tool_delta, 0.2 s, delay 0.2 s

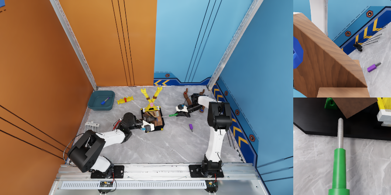R 232 832 518, -79 61 -4, -13 -12 98, 20. L 61 663 364, 99 0 13, 9 71 -70, 33. Camera 876, -1 76 64, 100 1 0

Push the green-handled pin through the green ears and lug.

R502486524508506509480 L502498499501501501467
